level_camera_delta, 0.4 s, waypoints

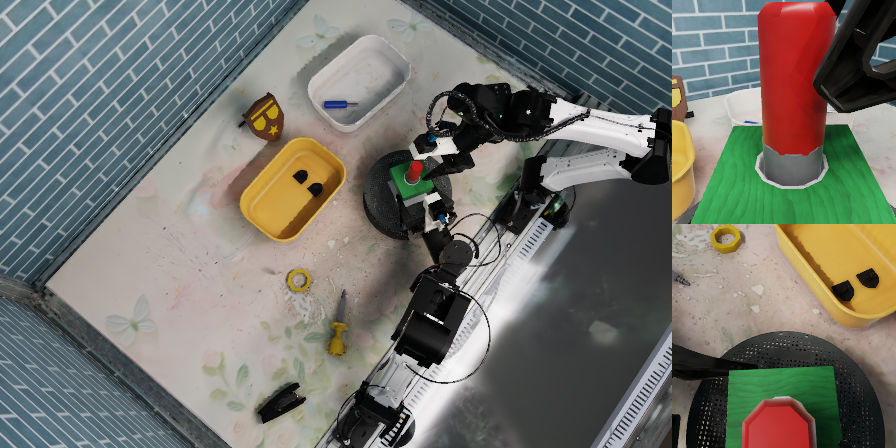R 182 1209 465, -68 69 -26, -35 1 94, 48. L 175 1280 429, -37 -1 93, 93 -1 37, 72. Camera 1417, 0 96 27, 100 0 0

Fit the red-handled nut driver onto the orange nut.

R522458514485518487505 L500500500500500500459
